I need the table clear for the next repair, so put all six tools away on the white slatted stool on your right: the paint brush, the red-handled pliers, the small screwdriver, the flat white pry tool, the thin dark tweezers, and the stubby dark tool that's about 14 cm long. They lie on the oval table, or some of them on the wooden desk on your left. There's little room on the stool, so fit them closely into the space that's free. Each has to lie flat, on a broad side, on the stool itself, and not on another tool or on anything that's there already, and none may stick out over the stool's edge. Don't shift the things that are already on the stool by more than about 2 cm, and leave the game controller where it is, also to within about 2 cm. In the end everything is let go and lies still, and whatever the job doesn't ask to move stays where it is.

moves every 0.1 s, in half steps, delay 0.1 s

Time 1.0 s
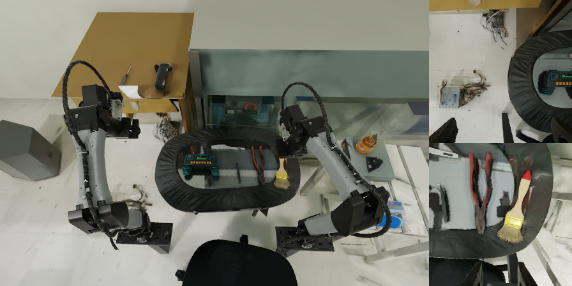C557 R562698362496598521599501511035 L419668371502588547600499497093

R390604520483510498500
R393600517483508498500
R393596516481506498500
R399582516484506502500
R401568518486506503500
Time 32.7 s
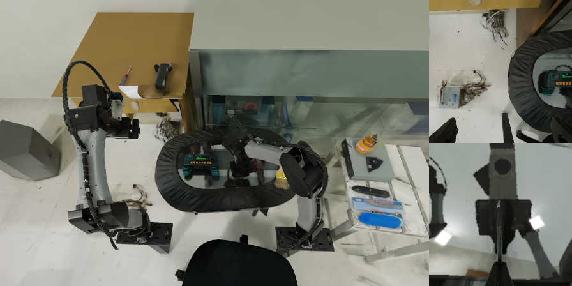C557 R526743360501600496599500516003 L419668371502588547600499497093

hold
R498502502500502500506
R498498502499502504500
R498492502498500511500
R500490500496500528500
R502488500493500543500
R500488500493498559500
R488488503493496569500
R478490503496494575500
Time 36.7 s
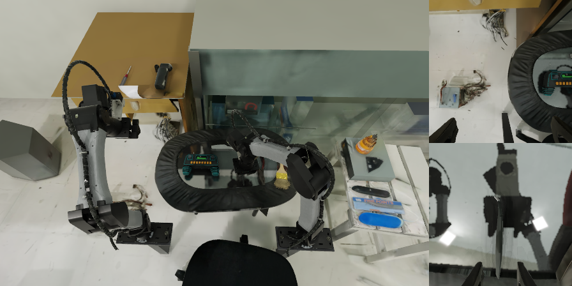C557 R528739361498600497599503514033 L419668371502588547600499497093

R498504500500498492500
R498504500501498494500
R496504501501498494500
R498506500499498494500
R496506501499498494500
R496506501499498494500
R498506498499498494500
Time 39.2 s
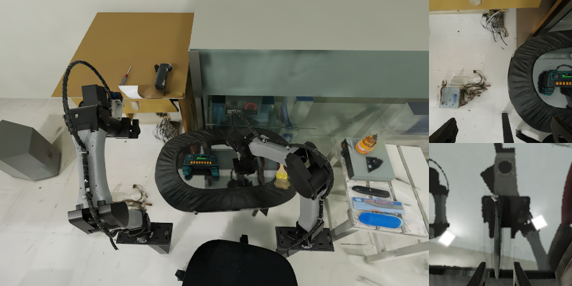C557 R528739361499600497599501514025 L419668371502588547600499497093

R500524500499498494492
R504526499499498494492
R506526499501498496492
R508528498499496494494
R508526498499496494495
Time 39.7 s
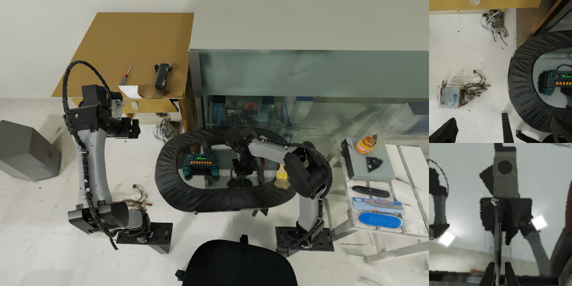C557 R528741361499600497599502514011 L419668371502588547600499497093

R506524501501496496495
R506526501501496496495
R508524500499496494500
R506520501499496494500
R506520501499496494500
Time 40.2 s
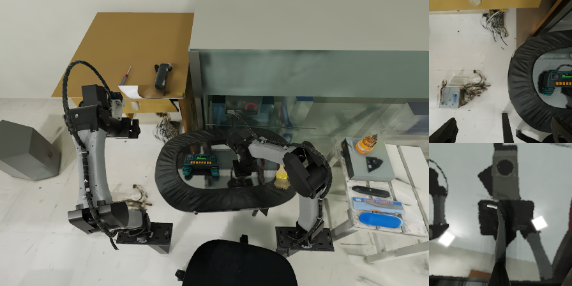C557 R528742361499600497599502514000 L419668371502588547600499497093

R506520501499498494506
R506510501499498494500
R504500501499498494500
R502494500499496494500
R498488500499498494500
R497490503501498496534
R497492503501498496534
R500496502501498496520
hold
R500496502
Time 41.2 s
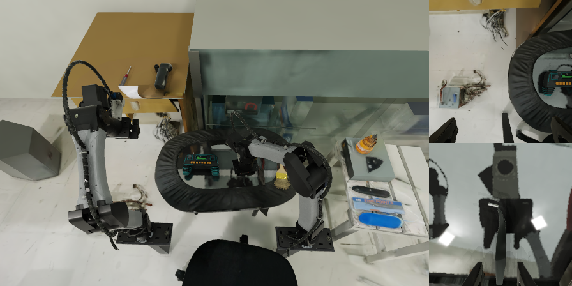C557 R528742361499600497599501514033 L419668371502588547600499497093

hold
hold
hold
R500496502
R499496504
R498498502
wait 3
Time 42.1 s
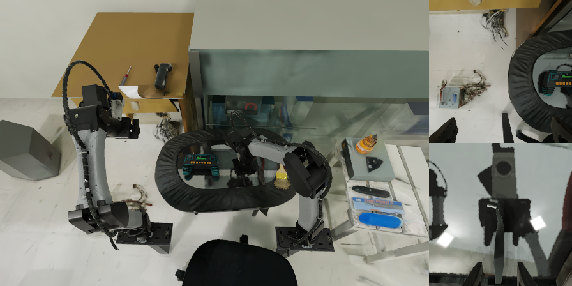C557 R528741362500600497599500514034 L419668371502588547600499497093

hold
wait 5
R502506500498502498500
R502510498498506498500
R503516497498508498500
R503518495500512500500
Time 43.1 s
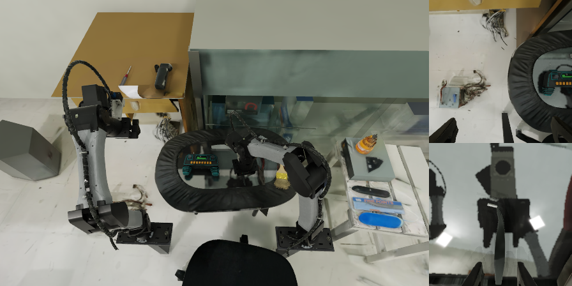C557 R528741361501600497599499514034 L419668371502588547600499497093

R503520495500510500500
R507524492500508500500
R505524495
R503524495
R502520498
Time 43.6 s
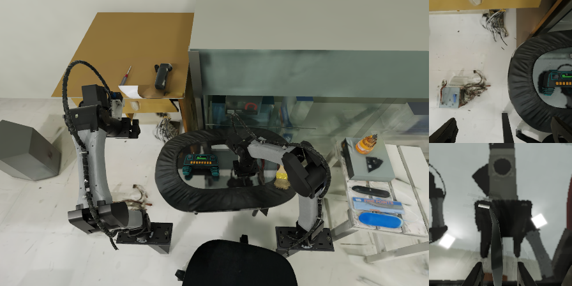C557 R529743361501600497600499510034 L419668371502588547600499497093

R502518498
R502518498
R502518498
R502518498
R502518498
R502518498500502500495
R502518498500502500495
R503518497500502500492
R505518497498502498492
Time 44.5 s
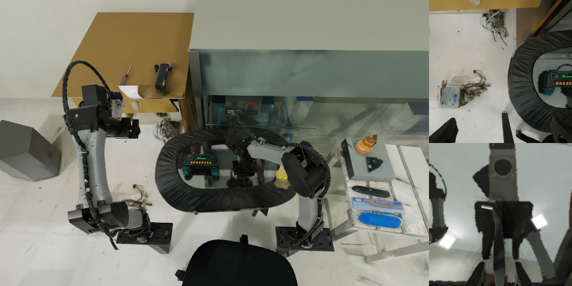C557 R528743361501600497599500510028 L419668371502588547600499497093

R508518498498502498492
R507518496498502498492
R509518496498502498492
R509518496498502498492
R509518494498502498493
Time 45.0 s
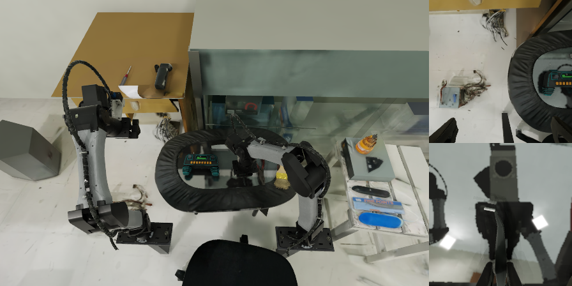C557 R528743361500600498599500510014 L419668371502588547600499497093

R509518494498502498495
R509518494495502497495
R509518494495502497495
R509518494495502497495
R509518494495502497495
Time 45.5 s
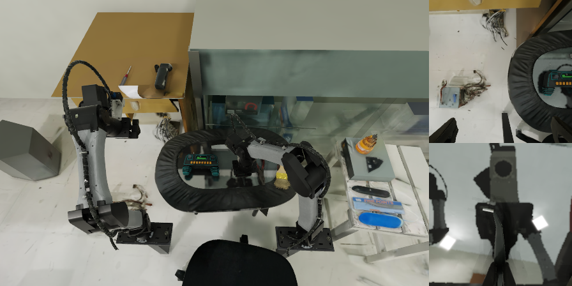C557 R528743361500600498600500510007 L419668371502588547600499497093

R509518494495502497506
R509518494
R509518494
R509518494
R508518492
R509518494
R509518494
R509518494
R509512494
R509506494
R509494494
R509482494
R507476496
R504474499
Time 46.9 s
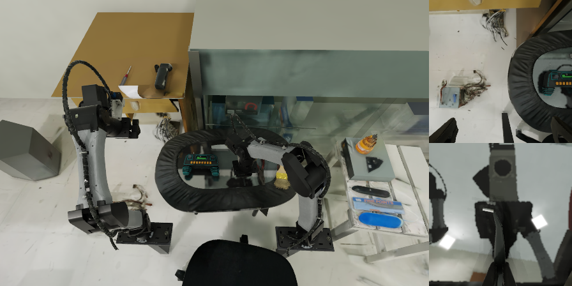C557 R528743361501600497599499510007 L419668371502588547600499497093

R502478502
R502482502
R502484502
R501484504
R499484504
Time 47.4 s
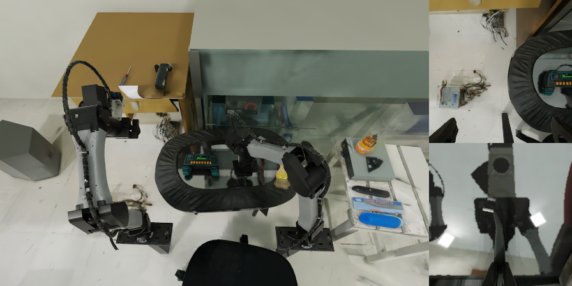C557 R529742360503600496599498510007 L419668371502588547600499497093

R499486504
R497488505
R497488505
R497488505
R499488504
R499490504
R499490504
R497490503
R497490503
R499490504
R499490504
R499490504
R497490503
R499490504
R499488504
R499490504
R497490503
R497490503
R499490504
R499490504
R499472504
R497454505
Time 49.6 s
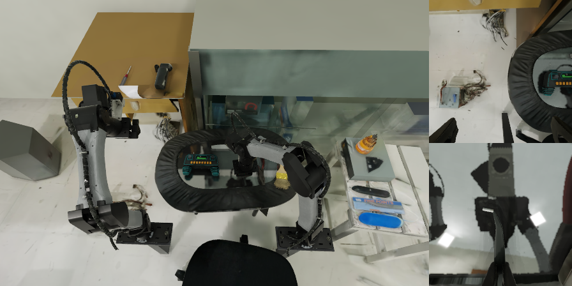C557 R529741360503600495600498510007 L419668371502588547600499497093

R499438504
R502430502
R533420484
R564412467
R607416448500502500500
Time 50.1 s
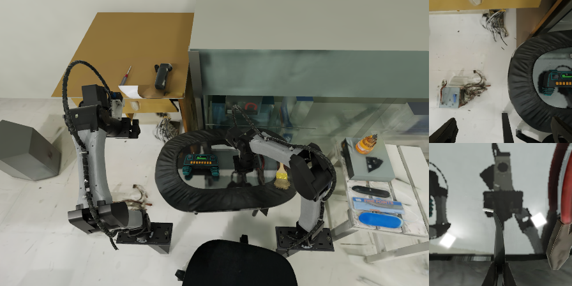C557 R529731360501600497600499509007 L419668371502588547600499497093

R638432430498502498500
R654448417495502497500
R654456417493500497500
R650456420495498497500
R648458418493494497500
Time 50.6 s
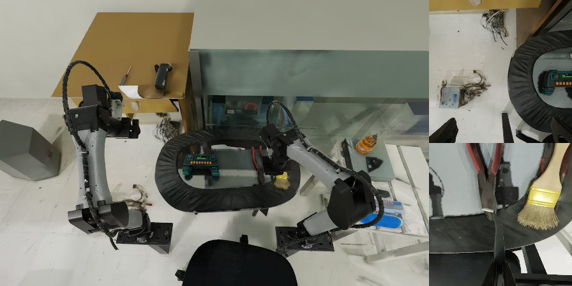C557 R556716349499600500600501501007 L419668371502588547600499497093

R645458415493492497500
R644460411491490496500
R642462411489486496500
R640462412489484498500
R638456418490480500500
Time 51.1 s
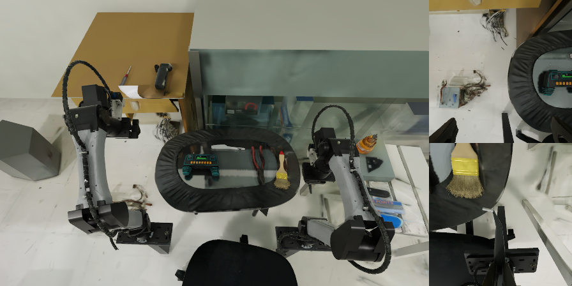C557 R588706336501600500600499491007 L419668371502588547600499497093

R636448429494476501500
R638454437497472503500
R638468441497470505500
R642484446497472505500
R645492453501474504500
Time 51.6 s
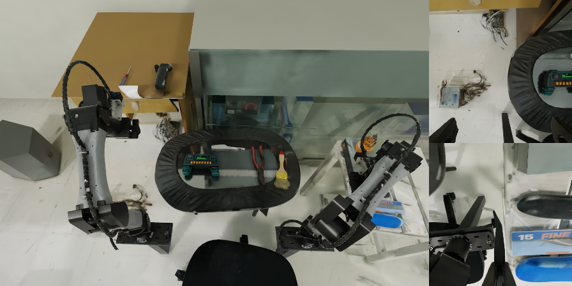C557 R620697321501600497599499485007 L419668371502588547600499497093

R648496463502476502500
R651500469504480499500
R640502477503482497500
R631504479503486497500
R609510484504488499500
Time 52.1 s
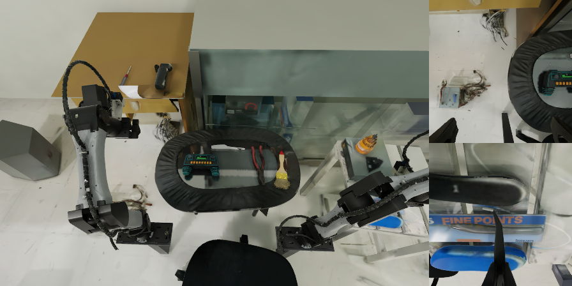C557 R650696313500600496599500490007 L419668371502588547600499497093

R595516487504490499500
R570528491502492502500
R552534495502494502500
R534534497502494502500
R526528498
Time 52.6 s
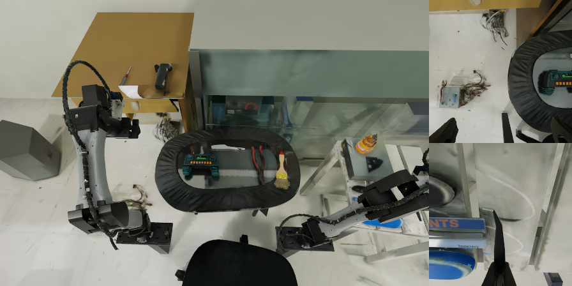C557 R666700311500600496600500492007 L419668371502588547600499497093

R518518500
R512514499
R506512499
R504512499
R504512499
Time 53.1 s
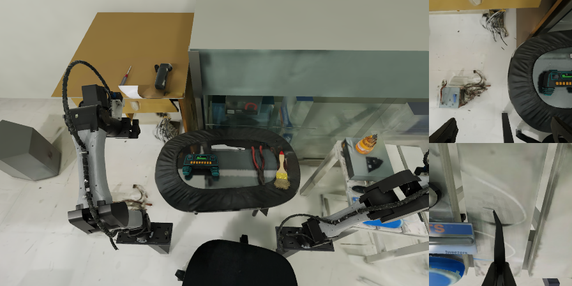C557 R669702311501600496600499493007 L419668371502588547600499497093

R502512500
R502512500
R503512497
R502512498
R502512500
R502512500
R502512500
R502512500
R502512500
R502512500
R500510500
R498508502
R497504503
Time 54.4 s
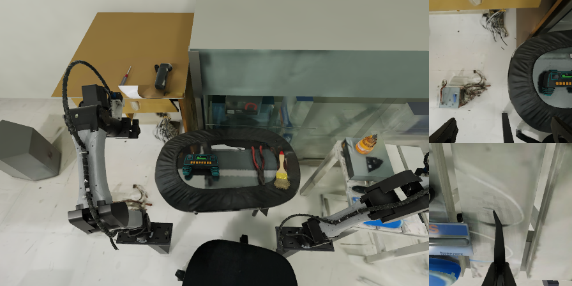C557 R669703310501600496600499494007 L419668371502588547600499497093

R497504503
R497504503
R497504503
R497504503
R497504503
R497504503
R497504503
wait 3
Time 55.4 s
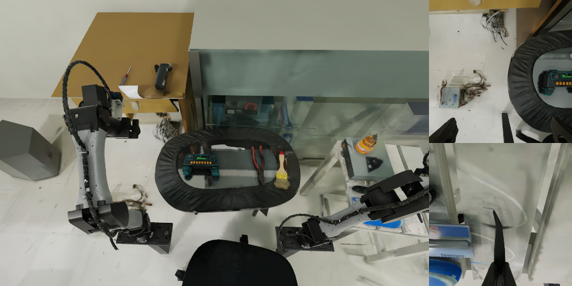C557 R669704310500600497600500494007 L419668371502588547600499497093

hold
R498504498502502500500
R497508495504502499500
R496512491
R498510490505500497500
R499506496505500495500
R502500500505500493500
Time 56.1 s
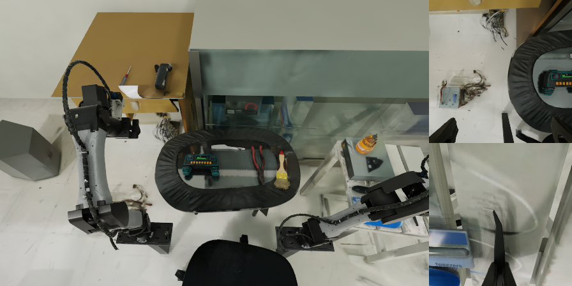C557 R668708309496600498600504493007 L419668371502588547600499497093

R503494503502500491500
R503494503502500491500
R503494503502500491500
R503496503503500493500
R502496502
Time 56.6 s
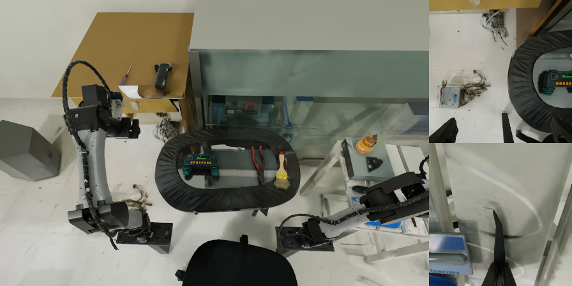C557 R668710308497600499600502493007 L419668371502588547600499497093

R500496502
R500496502
R500496502
R500494502
R500496502
R500496502
R500496502
R500494502
R500496502
R500496502
R500496502
R500496502
R500496502
R500496502
R500496502
R500496502
R500496502
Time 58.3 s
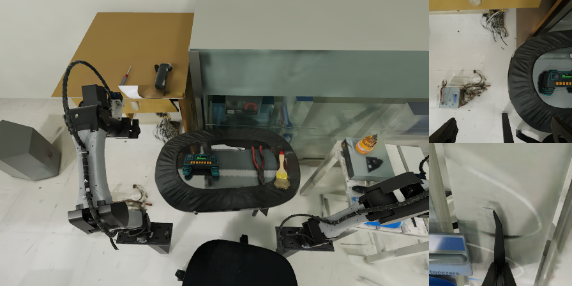C557 R668710308499600500600501493007 L419668371502588547600499497093

R500496502
R500496500
R500496500
R500496500
R500496500
R500496500
R500496500
R500496500500500500514
R500496500500500498510
R502496500500500498505
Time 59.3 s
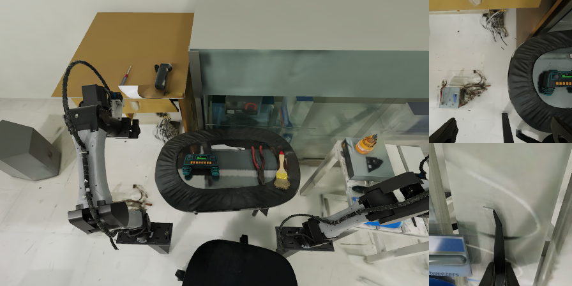C557 R668710309499600500600501493015 L419668371502588547600499497093

R502496498
R500496498
R500496498
R500496498
R500478498
R500460498
R494446499
R484442500
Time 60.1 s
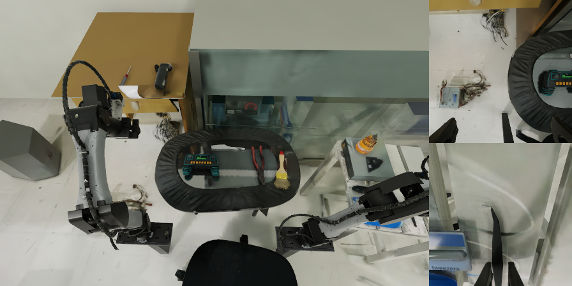C557 R669707309501600501600499493017 L419668371502588547600499497093

R438452506497492505500
R400454512499486506500
R359464521501474504531
R335478532503462505531
R331496540503454505516
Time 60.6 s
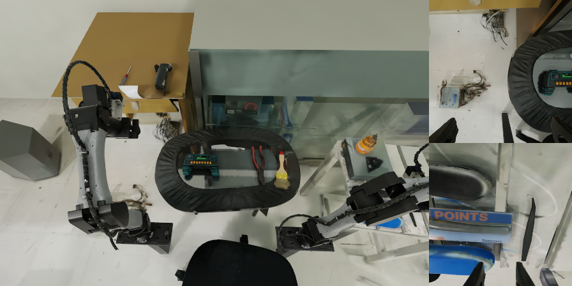C557 R654698311503600502600497500039 L419668371502588547600499497093

R336504545504450507500
R341510550504450507500
R344514553504452507500
R345522559502454510500
R347528560502460510500
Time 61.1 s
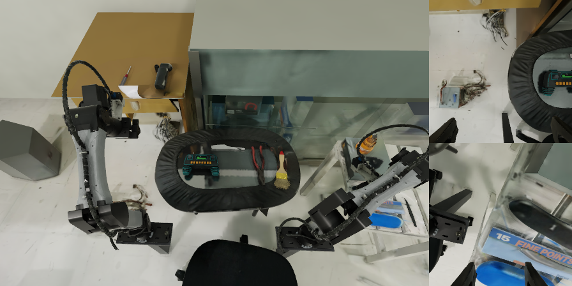C557 R621698322502600507593496536047 L419668371502588547600499497093

R353536565500466510500
R359540568500472510500
R367542576502476508500
R376542587503478505500
R378542597505478505500
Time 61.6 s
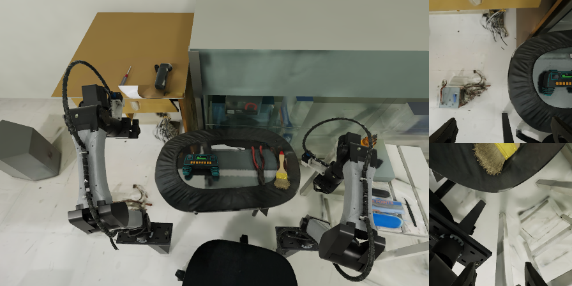C557 R589704335493600507573500569047 L419668371502588547600499497093

R380542606505478505500
R379542613507478505500
R379538619510474506500
R375530628514472507500
R372528633514468509500
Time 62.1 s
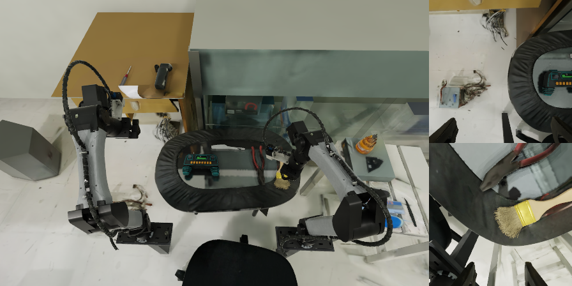C557 R565714352490599502553503585047 L419668371502588547600499497093

R368530627512464510500
R368532624512460510500
R366532618510456510500
R365534614508454510500
R368536609506454509500
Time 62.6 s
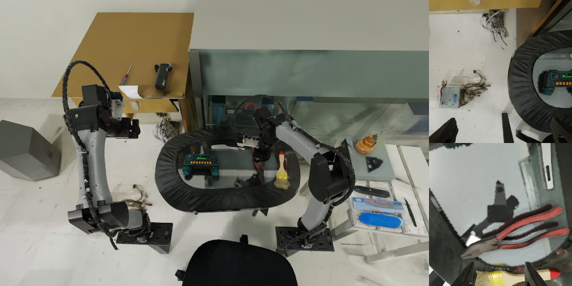C557 R539720375484599503530502595047 L419668371502588547600499497093

R373538600504454509500
R386538585501460506500
R398538568498466502500
R415542550496478499500
R428546536493488497500
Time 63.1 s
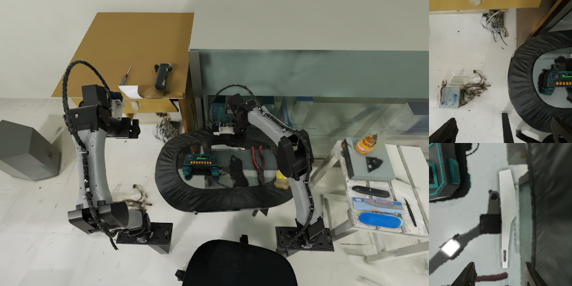C557 R517726396477597504508497600047 L419668371502588547600499497093

R451554517491494496500
R467562507489496494500
R483558496489498494500
R489552494493500495500
R492538490493500495500
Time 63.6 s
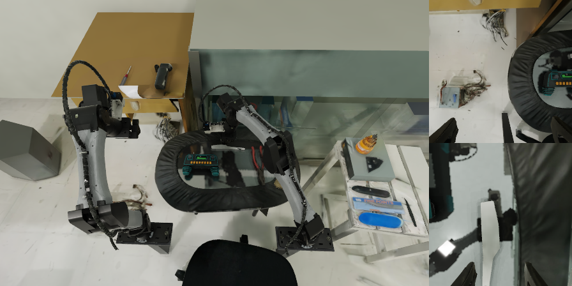C557 R507733403476597502502498600047 L419668371502588547600499497093

R490530492
R490524494
R490524494
R490524494
R490524494
R490524494
R490526492
R492526492
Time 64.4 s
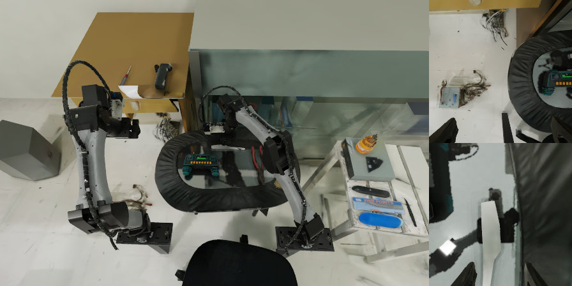C557 R507734403477597502502499600047 L419668371502588547600499497093

R490526492
R492526492
R492526492
R492526492
R492526492
R492526492
R492524493
R495516497
R498504500
R499496504
R499494504
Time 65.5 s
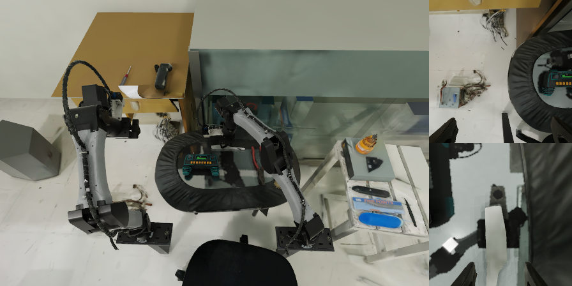C557 R506738402478598499501502600047 L419668371502588547600499497093

R501494504
R500496502
R500496502
R500496502
R500496502
R502500502
R506504499
R509512496
R511518494
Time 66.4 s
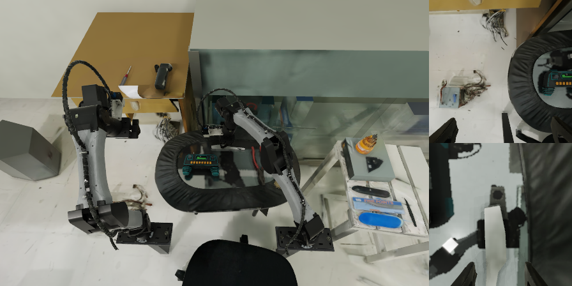C557 R506739401478598498502502600047 L419668371502588547600499497093

R508508500
R500492510510500506500
R500500500500500500500
R500500500
hold
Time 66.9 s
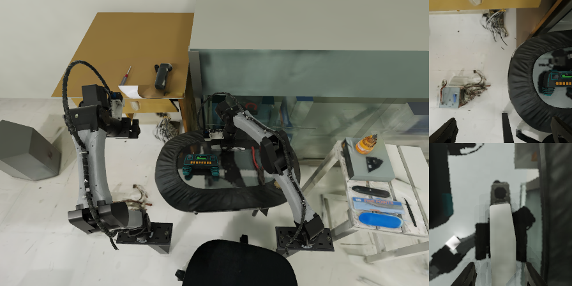C557 R507743400480598496502504600047 L419668371502588547600499497093

hold
R503504495
R502506498502500502500
R502508500507500505500
R502508498505500505495
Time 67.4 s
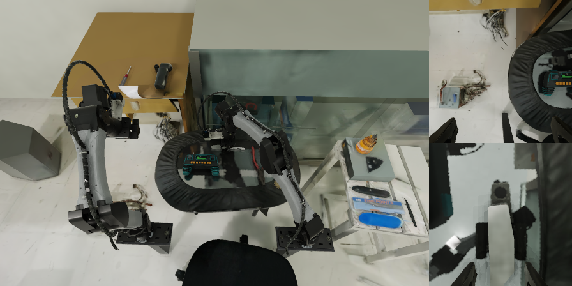C557 R507743400480598497502504600047 L419668371502588547600499497093

R502504500505500503495
R500504500502500502495
R503504495500500500495
R503504495498500500495
R505504493498500500495
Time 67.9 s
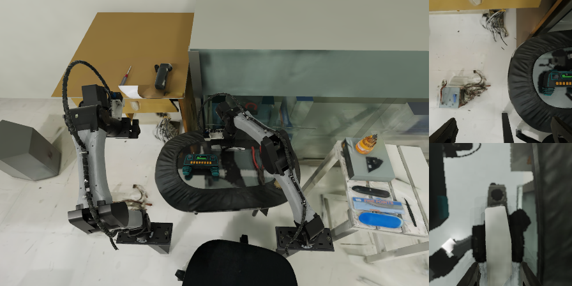C557 R507743401478598499502501600039 L419668371502588547600499497093

R505504493498500500495
R505504493498500500495
R506504490498500498495
R506504490498500498495
R508502488496500499495
